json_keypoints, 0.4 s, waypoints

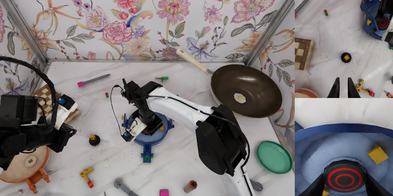R 335 -3 29, 5 -3 -100, 71 70 1, 66. L 249 246 173, 49 -29 -82, -49 -87 1, 14. Camera 8 8 696, 58 -1 -81, 0 -100 1
{"right": {"points": [329.1, 0.9, 149.0, 304.2, -33.1, 28.8, 365.3, 27.1, 29.7]}, "left": {"points": [189.3, 280.4, 271.8, 240.1, 231.0, 173.5, 257.0, 261.0, 173.1]}}

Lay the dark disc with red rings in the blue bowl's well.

{"right": {"points": [333.8, -3.3, 147.5, 306.3, -31.0, 27.0, 364.0, 25.4, 27.9]}, "left": {"points": [188.7, 279.8, 271.2, 239.2, 230.3, 172.7, 256.1, 260.1, 172.4]}}
